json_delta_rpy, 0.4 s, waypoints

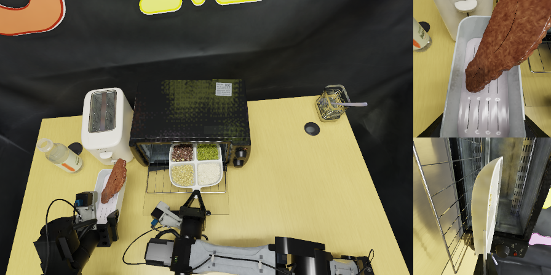R 242 62 120, 95 -19 -25, 25 -2 97, 4. L 208 323 136, 71 -7 -70, -9 -100 1, 72. Camera 75 38 835, 44 -3 -90, -9 -100 -1

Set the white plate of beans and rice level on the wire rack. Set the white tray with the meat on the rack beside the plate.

{"right": {"position": {"x": 26.4, "y": -8.9, "z": -33.6}, "rotation": {"roll": -2.7, "pitch": 2.0, "yaw": -2.2}, "grip": 0.00}, "left": {"position": {"x": -0.1, "y": 0.0, "z": -0.2}, "grip": 0.63}}
